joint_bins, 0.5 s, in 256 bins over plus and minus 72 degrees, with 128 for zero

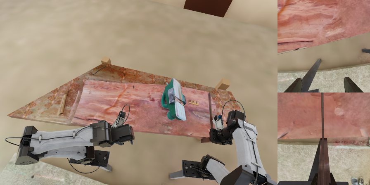R joints -22 62 41 -67 -4 -18, 150 -358 74, 6 5 -100, -6 -100 -6, 14. L joints -73 59 48 -68 -23 -56, 118 160 125, 43 -4 -90, -22 -97 -7, 61. Camera -98 45 872, 54 4 -84, 10 -99 2

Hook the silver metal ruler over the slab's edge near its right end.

124 135 126 137 128 124 0 130 129 129 124 130 122 171
